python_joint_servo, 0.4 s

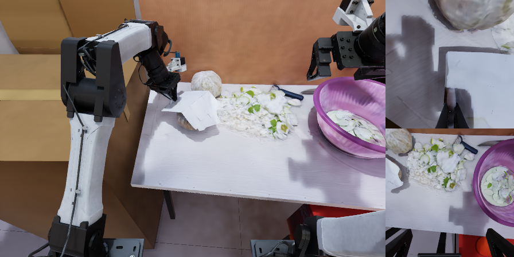R joints -12 78 97 -83 -5 -11, 280 -275 303, 44 0 -90, 1 -100 0, 95. L joints -11 138 125 -71 18 19, 473 83 70, 3 -32 -95, -53 -81 26, 8. Camera -76 7 555, 65 1 -76, 1 -100 -1
right.servo_j([-0.208, 1.359, 1.685, -1.449, -0.086, -0.200])
right.gripper.move(0.095)
left.servo_j([-0.195, 2.414, 2.176, -1.236, 0.320, 0.335])
left.gripper.move(0.008)

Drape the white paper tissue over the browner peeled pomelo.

left.servo_j([-0.188, 2.406, 2.218, -1.290, 0.314, 0.343])
left.gripper.move(0.080)
